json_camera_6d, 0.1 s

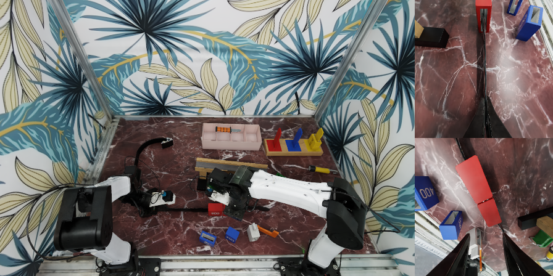R 106 261 784, 6 56 82, 40 -77 50, 51. L -165 282 848, 65 49 58, -2 77 -64, 3. Camera 865, 1 -63 -77
{"right": {"position": [0.106, 0.261, 0.784], "rotation": [-0.913, -0.301, 0.275, 0.403, -0.769, 0.497], "gripper": 0.051}, "left": {"position": [-0.165, 0.282, 0.848], "rotation": [0.760, -0.403, -0.509, -0.017, 0.771, -0.636], "gripper": 0.003}}

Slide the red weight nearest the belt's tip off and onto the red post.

{"right": {"position": [0.095, 0.258, 0.789], "rotation": [-0.972, -0.104, 0.209, 0.210, -0.782, 0.586], "gripper": 0.052}, "left": {"position": [-0.165, 0.281, 0.848], "rotation": [0.760, -0.403, -0.509, -0.017, 0.771, -0.636], "gripper": 0.000}}
